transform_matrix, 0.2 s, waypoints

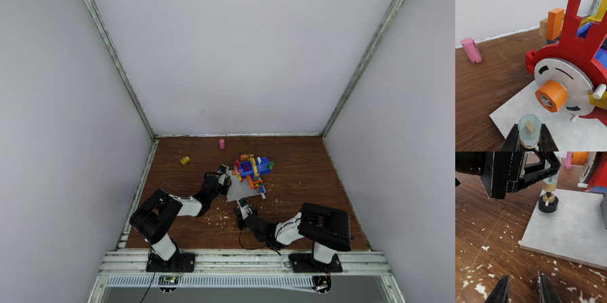R 221 16 54, 78 48 -40, 51 -86 -5, 32. L 368 70 100, 80 -46 -38, -51 -86 -1, 21. Camera -130 49 910, 64 2 -77, 0 -100 -2
right matrix: 0.368 0.508 0.778 0.221 0.163 -0.860 0.484 0.016 0.915 -0.051 -0.400 0.054; gripper: 0.032
left matrix: 0.318 -0.505 0.802 0.368 -0.201 -0.863 -0.464 0.070 0.926 -0.014 -0.376 0.100; gripper: 0.021

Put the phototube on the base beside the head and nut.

right matrix: 0.369 0.510 0.777 0.221 0.164 -0.858 0.486 0.014 0.915 -0.052 -0.401 0.054; gripper: 0.031
left matrix: 0.299 -0.498 0.814 0.372 -0.184 -0.867 -0.462 0.071 0.936 -0.011 -0.351 0.099; gripper: 0.008
